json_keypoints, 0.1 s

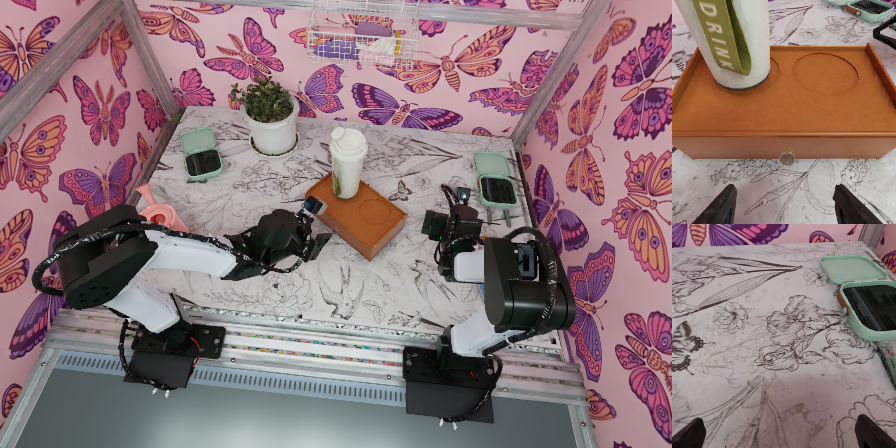R 371 -319 69, 87 -14 -48, -14 -99 5, 91. L 274 17 102, 69 -54 -48, -61 -79 0, 59. Camera -174 -49 851, 53 3 -85, 10 -99 3
{"right": {"points": [267.3, -301.9, 126.4, 378.6, -263.9, 65.9, 363.6, -374.0, 71.4]}, "left": {"points": [191.4, 81.1, 160.1, 250.1, -14.8, 102.4, 298.9, 47.9, 102.5]}}

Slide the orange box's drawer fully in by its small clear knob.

{"right": {"points": [267.3, -301.9, 126.5, 378.7, -263.9, 66.1, 363.6, -374.0, 71.5]}, "left": {"points": [186.9, 84.5, 156.2, 243.8, -9.9, 94.1, 292.8, 53.1, 94.6]}}
